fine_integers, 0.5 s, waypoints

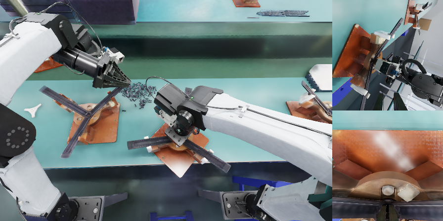R 232 -59 91, 7 7 -100, 72 -70 0, 5. L 364 111 230, -18 -86 -48, 6 -50 87, 14. Camera 69 -1 586, 47 -3 -88, -3 -100 2
23183,-5907,9085,-28526,-12077,-1371,502,36359,11077,23048,20805,-427,-2221,1364

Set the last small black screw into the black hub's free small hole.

23316,-5684,9133,-28527,-12076,-1360,2002,36372,11067,23068,20797,-439,-2203,1291
